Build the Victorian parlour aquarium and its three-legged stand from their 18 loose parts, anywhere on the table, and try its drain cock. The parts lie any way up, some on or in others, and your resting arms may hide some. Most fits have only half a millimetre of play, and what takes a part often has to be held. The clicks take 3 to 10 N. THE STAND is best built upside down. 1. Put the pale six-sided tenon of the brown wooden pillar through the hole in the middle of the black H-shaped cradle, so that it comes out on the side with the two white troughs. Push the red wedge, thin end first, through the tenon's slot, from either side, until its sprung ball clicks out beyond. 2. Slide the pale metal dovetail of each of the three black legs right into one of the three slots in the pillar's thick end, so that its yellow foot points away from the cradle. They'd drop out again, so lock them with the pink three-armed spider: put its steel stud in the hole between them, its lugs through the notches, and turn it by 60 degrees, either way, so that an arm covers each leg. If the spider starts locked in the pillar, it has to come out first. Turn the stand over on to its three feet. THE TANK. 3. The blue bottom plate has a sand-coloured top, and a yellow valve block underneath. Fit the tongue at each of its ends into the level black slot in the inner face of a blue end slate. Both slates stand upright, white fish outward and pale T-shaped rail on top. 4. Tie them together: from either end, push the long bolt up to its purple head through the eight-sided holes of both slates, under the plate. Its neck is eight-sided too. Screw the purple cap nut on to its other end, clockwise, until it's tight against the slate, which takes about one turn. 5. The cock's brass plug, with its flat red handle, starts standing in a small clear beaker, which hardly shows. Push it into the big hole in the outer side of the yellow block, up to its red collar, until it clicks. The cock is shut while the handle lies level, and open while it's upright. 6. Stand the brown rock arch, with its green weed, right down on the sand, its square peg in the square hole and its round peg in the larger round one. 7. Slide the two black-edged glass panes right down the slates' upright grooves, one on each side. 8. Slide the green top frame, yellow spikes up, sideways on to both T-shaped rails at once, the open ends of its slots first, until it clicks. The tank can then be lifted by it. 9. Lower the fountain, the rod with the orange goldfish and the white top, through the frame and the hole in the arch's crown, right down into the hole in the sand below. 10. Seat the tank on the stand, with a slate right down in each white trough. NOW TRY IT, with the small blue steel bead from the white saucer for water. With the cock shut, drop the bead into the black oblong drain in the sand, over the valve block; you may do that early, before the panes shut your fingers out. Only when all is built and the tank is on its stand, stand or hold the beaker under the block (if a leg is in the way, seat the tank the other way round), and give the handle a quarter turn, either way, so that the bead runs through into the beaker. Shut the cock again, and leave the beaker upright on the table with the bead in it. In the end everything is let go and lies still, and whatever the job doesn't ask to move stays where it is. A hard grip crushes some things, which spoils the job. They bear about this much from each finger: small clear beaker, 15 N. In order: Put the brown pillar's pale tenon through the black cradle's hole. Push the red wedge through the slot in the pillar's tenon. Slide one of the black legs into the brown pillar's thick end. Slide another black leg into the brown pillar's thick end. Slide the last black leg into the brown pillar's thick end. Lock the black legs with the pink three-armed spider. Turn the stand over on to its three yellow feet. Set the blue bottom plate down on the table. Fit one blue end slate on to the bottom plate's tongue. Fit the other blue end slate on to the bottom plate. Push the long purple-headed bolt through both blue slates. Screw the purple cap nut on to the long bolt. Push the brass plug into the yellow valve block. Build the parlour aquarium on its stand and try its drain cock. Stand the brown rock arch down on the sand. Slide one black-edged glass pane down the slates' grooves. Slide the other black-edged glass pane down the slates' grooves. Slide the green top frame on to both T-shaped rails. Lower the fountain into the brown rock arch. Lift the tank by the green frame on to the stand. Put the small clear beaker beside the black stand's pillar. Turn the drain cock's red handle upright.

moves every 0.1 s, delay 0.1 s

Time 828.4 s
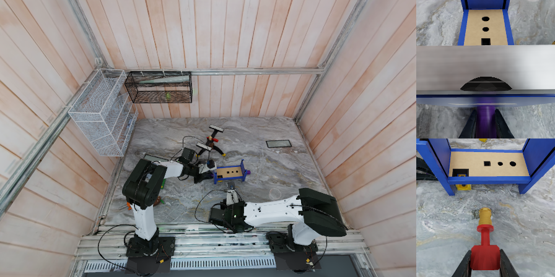C551 R525705327500566575599492507030 L505712361578562507509500400020

R475487518521496510490
R481487517517499509490
R486487516514501508490
R490491515512502506490
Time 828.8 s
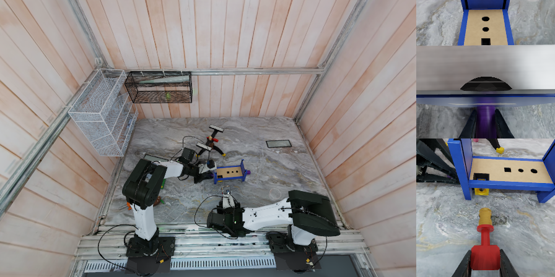C551 R520708329492559581599496513030 L505712361578562507509500400020

R495490514511503505490
R496489513510503504490
R496489514510504505490
R497491514510504504490
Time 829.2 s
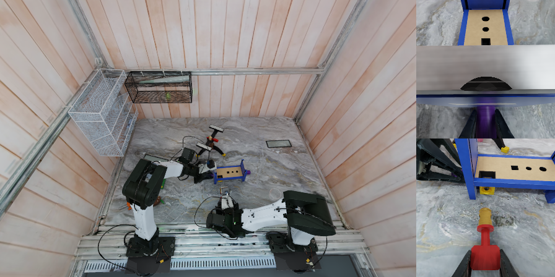C551 R519710329491558581599496514030 L505712361578562507509500400020

R499493515510504504490
R499491515510505504490
R499488515510505504490
R498485515509505504490
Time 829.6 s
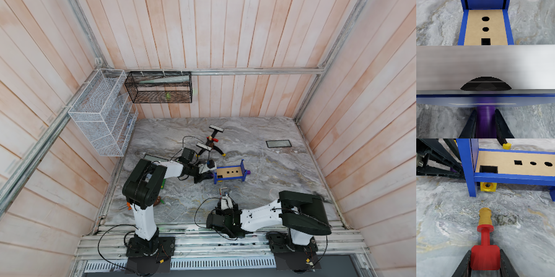C551 R519713329490558581599496515030 L505712361578562507509500400020

R498483514509505504490
R499483514509505504490
R499483513509505504490
R499483513509505504490
R499483513509505504490
R499483513509505504490
R499483513509505504490
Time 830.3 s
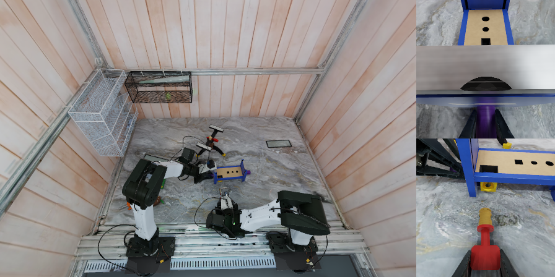C551 R519713330490557581599496514030 L505712361579562507509500400020

R499484512509504504490
R498486509507503503490
R498489506505502502490
R499492504504501501490
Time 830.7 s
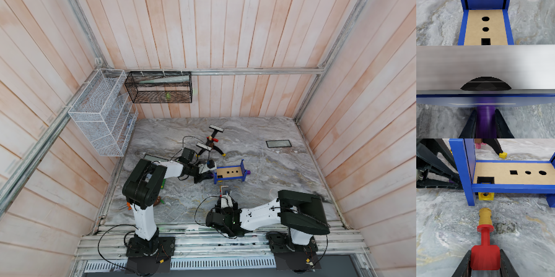C551 R519711332491553584599498511030 L505712361579562507509500400020

R499492504503501501490
R499493503503501501490
R499493503503501501490
R499493503503501501490
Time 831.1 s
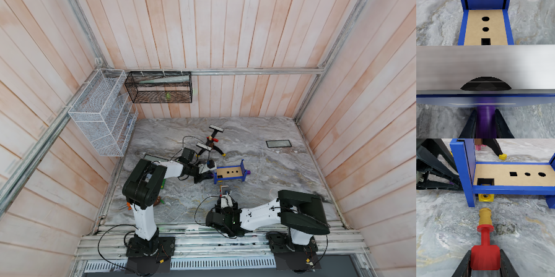C551 R519710332491552585599498511030 L505712361579562507509500400020

R499493503503501501490
R499494503
R499494503
R499494502
R499495502
R499495502
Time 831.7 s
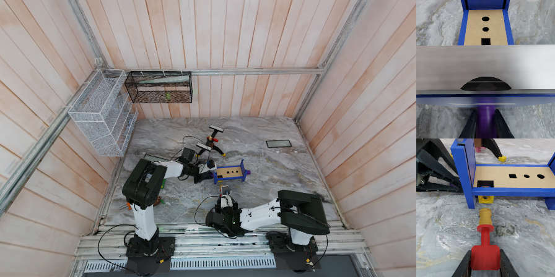C551 R519710332492551585599498511030 L505712361579562507509500400020

R499495502
R499495502
R499496502
R499496501
R499496501
R499497501
R498497501
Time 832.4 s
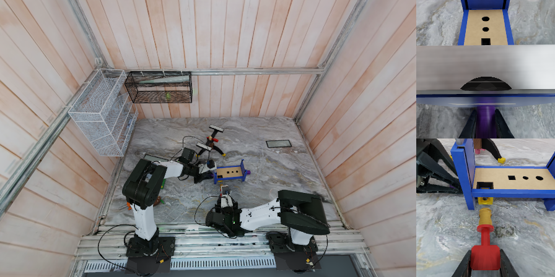C551 R519709333492550586599498511030 L505712361579562507509500400020

R499497501
R498497501
R498497501
R498497500
R499497500
R499497501
R499497501
R499497500
R498497500
R499497500
R498497500
R499497500
R499497500
R499497500
R498497500
R498497500
R498497500
R499498500
R499498500
R499498500
R499498500
R499498500
R499498500
R499498500
R499498500
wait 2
R499502502501501501490
R499506504503501501490
R499506504503501501490
R500510505503501500490
R503514506503501499490
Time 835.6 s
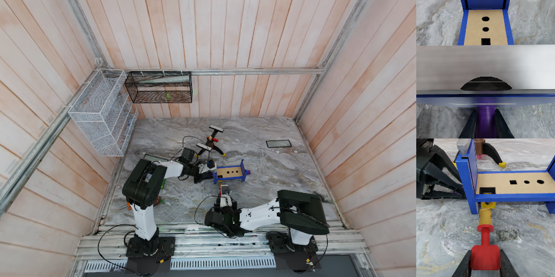C551 R517708334491547588600502510030 L505712361579562507509500400020

R504515506502501498490
R505514507501501497490
R505513507501500497490
R505512506500500497490
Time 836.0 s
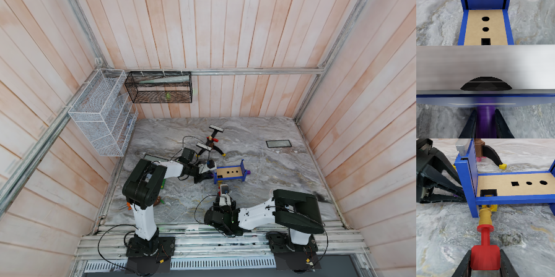C551 R517709335491546589600503509030 L505712361579562507509500400020

R506513503500500496490
R506513501499500496490
R506513499499499496490
R506513499499499496490
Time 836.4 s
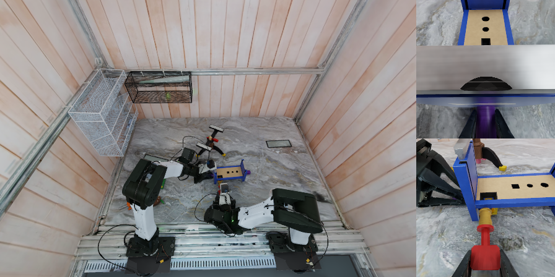C551 R517709337491545589600503508030 L505712361579562507509500400020

R506513499499500496490
R507513499499500496490
R507513499499500496490
R507513499499500496490
R507513499499500496490
R507513499499500496490
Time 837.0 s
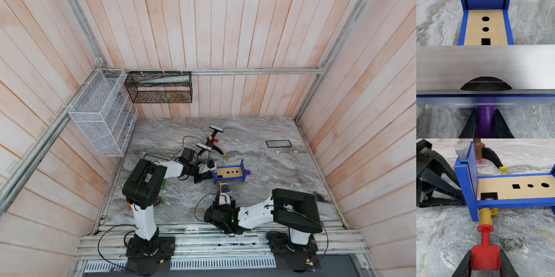C551 R517710337491545589600503508030 L505712361579562507509500400020

R506511499499500496490
R505508500
R505508500
R505508500
R505508500
R505508500
R505508500
R504507499
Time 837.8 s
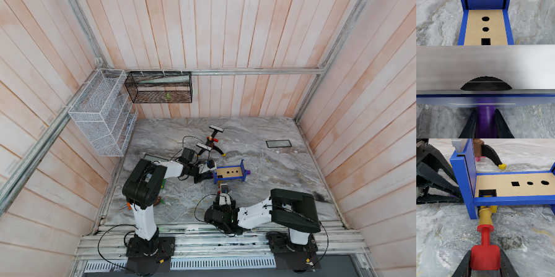C551 R517711337492545589600501508030 L505712361579562507509500400020

R503504499
R501502499
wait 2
R500501502499500500490
R500501505498500499490
R500501505
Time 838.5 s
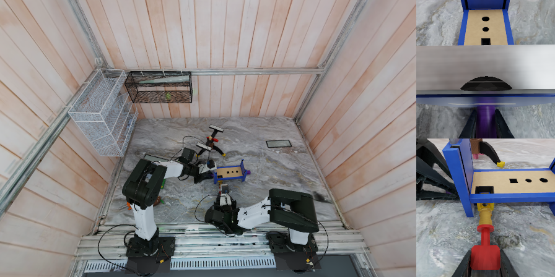C551 R518712337493546589600499508030 L505712361579562507509500400020

R498501503
R496501500498498501490
R495501499498498501490
R495501499497498501490
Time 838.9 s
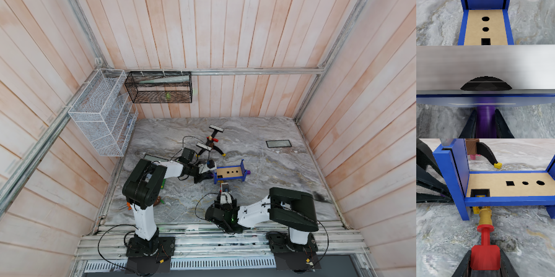C551 R519712338495545589600498507030 L505712361579562507509500400020

R496502499497498501490
R496502499497498501490
R496502498497498501490
R495502498497498502490
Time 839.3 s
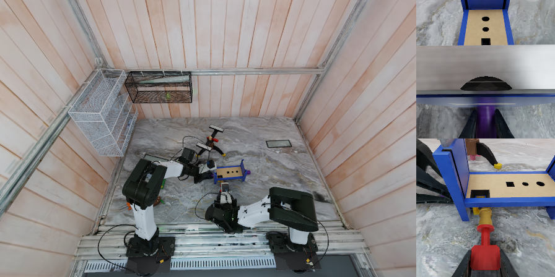C551 R519712339495545589600498507030 L505712361579562507509500400020

R495502498497498502490
R495502497497498502490
R495502497497498501490
R495502498497498501490
R495502498497498501490
R495502498497498502490
R495502497497498502490
R495502497497498501490
R495502497497498501490
R495502498497498502490
R495502498497498501490
R495502498497498501490
R495502497497498502490
R495502497497498502490
R495502497497498501490
R495502498497498501490
R495502498497498501490
R495502498497498501490
R495502498497498501490
R495502497497498501490
R496501498498498501490
R496500498
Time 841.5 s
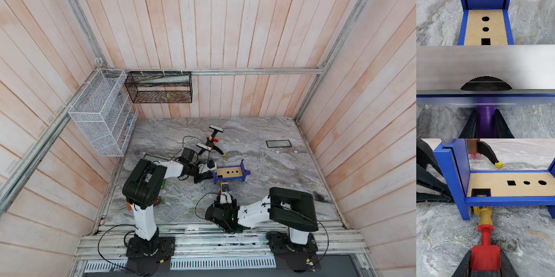C551 R519712338494546588600498507030 L505712361579562507509500400020

R497500499
R497500499
R497500499
R497500499
R497500499
R497500499
R498499499
